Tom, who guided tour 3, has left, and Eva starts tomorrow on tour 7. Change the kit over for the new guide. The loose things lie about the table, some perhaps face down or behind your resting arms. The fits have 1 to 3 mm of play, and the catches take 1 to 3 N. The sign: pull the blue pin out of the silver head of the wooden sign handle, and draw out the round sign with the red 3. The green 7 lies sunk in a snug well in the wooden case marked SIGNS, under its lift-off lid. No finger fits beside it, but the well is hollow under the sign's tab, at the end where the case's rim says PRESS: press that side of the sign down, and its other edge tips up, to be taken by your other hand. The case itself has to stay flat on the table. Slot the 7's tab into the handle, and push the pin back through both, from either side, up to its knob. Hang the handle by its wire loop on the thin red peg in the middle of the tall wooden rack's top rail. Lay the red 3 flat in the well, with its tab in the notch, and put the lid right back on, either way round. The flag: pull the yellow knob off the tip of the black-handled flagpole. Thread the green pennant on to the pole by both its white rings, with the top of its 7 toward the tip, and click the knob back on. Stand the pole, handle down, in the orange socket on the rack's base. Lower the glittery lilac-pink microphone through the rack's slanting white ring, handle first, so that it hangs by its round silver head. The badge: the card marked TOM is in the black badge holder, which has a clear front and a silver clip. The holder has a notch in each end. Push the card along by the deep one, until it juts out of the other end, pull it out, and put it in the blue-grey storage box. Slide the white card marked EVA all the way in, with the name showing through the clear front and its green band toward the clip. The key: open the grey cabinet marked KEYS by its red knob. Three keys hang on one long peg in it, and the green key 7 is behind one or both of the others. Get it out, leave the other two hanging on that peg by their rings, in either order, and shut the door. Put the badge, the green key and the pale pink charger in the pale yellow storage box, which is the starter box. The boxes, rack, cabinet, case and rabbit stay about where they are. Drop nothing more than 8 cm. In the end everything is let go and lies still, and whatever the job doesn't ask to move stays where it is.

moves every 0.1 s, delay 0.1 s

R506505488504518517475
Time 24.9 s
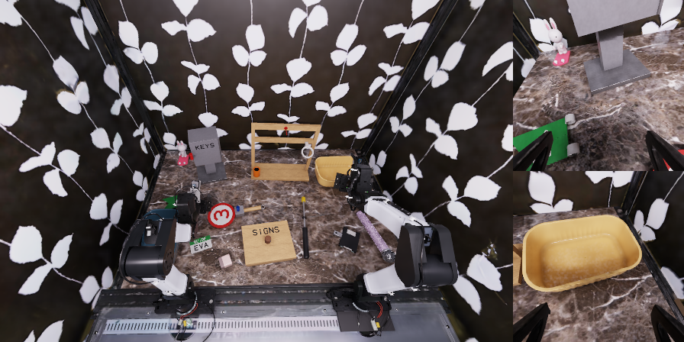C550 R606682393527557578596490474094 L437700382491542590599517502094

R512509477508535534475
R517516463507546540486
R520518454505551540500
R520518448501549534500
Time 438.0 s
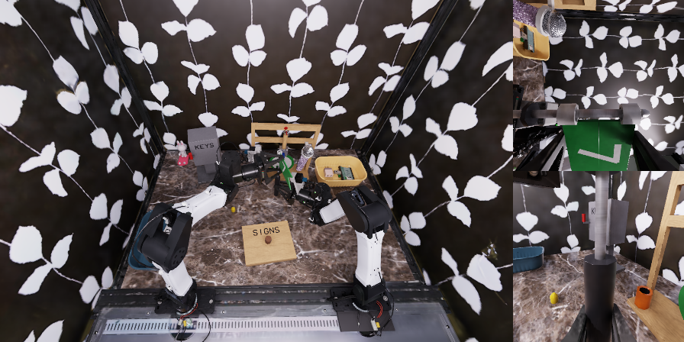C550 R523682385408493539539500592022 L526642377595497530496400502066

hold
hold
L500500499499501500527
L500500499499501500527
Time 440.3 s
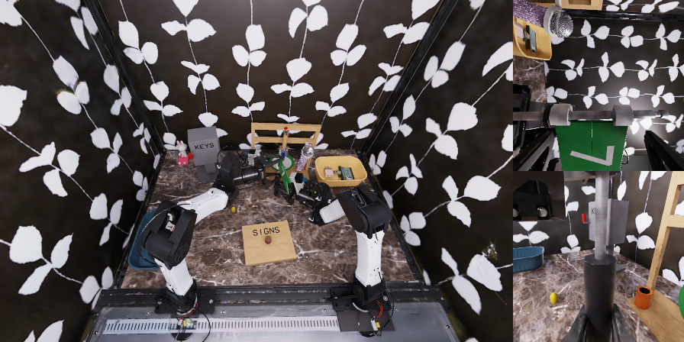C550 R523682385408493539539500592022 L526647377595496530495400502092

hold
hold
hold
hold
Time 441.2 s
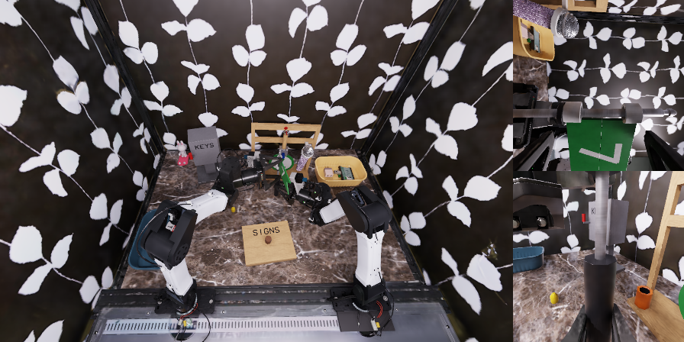C550 R523682385408493539539500592022 L524651377595498531496400504092

L477489489503502499500
L474486486503503499500
L468487481504505500500
L463490478503506500500
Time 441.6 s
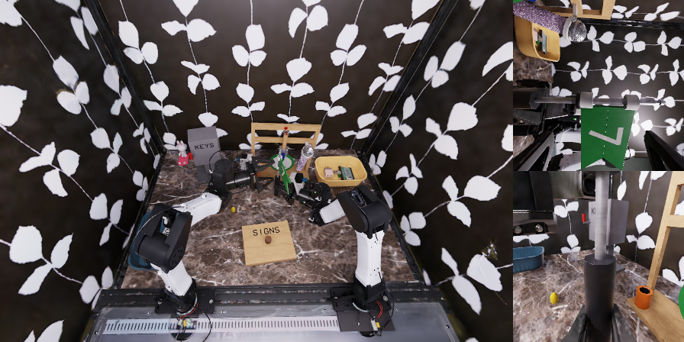C550 R523682385408493539539500592022 L516650376595498533496400504092

L461536463497515519500
L460580449491522538500
L462583442492529546500
L461572439494533549500
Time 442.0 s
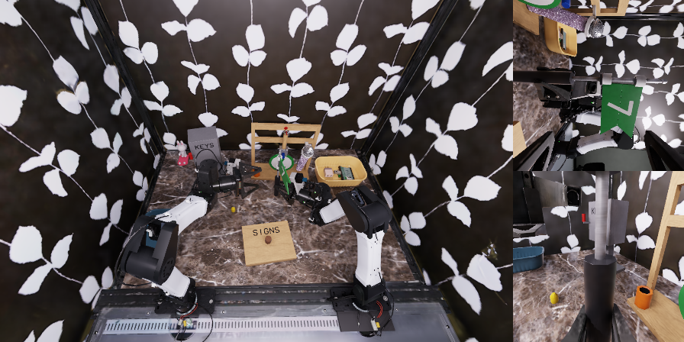C550 R523682385408493539539500592022 L504662369595518525517402507092

L461554454500533547466
L459544468504533547466
L445559485505529561482
L433573498506525573500
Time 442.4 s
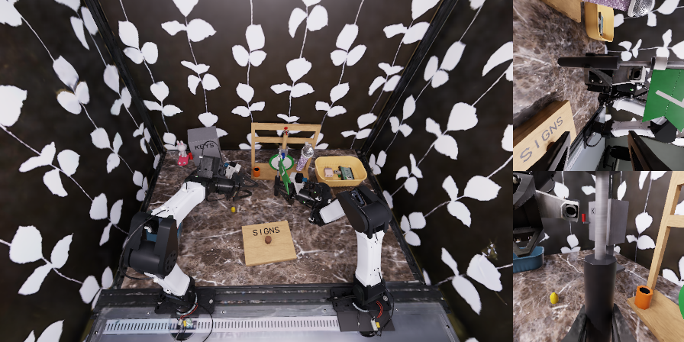C550 R523682385408493539539500592022 L499671368587548513548413498058

L429576501505522576500
L430573499503519572500
L439561494500516563500
L449549498501515557500
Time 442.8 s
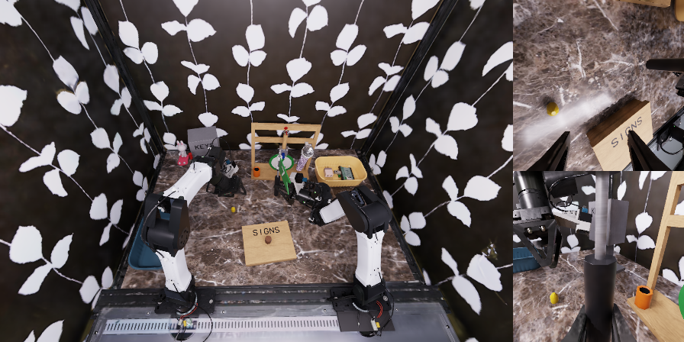C550 R523682385408493539539500592022 L481693373538592508591463482058

L463544499500514548500
L472542498499513542500
L489528493496508523500
L501514490494504507500
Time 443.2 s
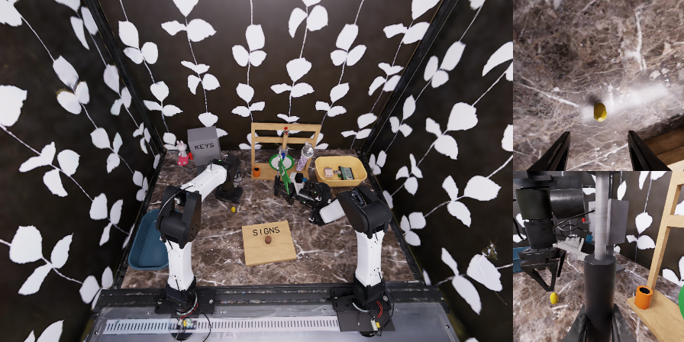C550 R523682385408493539539500592022 L475707373500600505595502469058

L502502490494501499500
L501499491495501499500
L500499491495501499500
L499500491495500500500
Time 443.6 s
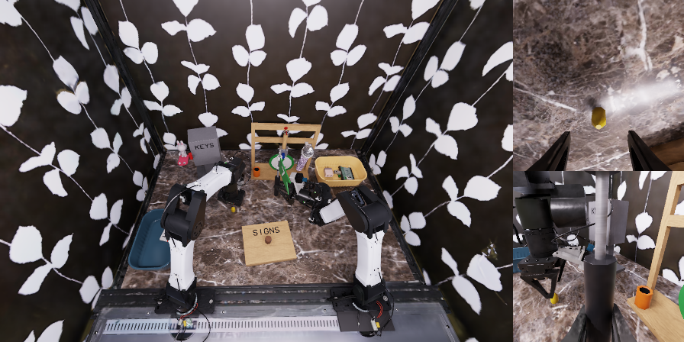C550 R523682385408493539539500592022 L476707373500600505595502468058

L499499492495500500500
L499499492495500500500
L499499492495500500500
L499499494496500500500
L499500496
